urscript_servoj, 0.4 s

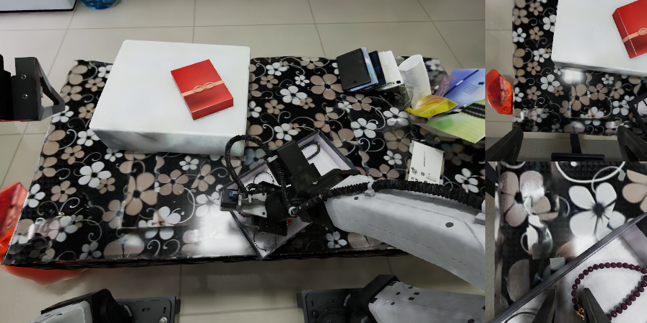R joints 31 85 31 -16 -27 -49, 191 -27 20, 3 55 -83, 100 -8 -2, 26. L joints 14 77 98 -84 6 10, 273 280 313, 45 1 -89, 4 -100 1, 94. Camera 52 0 566, 46 -3 -89, -4 -100 2
servoj([0.5348, 1.4870, 0.5448, -0.2735, -0.4757, -0.8634]) # right
rq_move(185) # right
servoj([0.2399, 1.3433, 1.7052, -1.4692, 0.0998, 0.1779]) # left
rq_move(0) # left

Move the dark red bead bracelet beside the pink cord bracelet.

servoj([0.5357, 1.4899, 0.5403, -0.2515, -0.4657, -0.8530]) # right
rq_move(187) # right
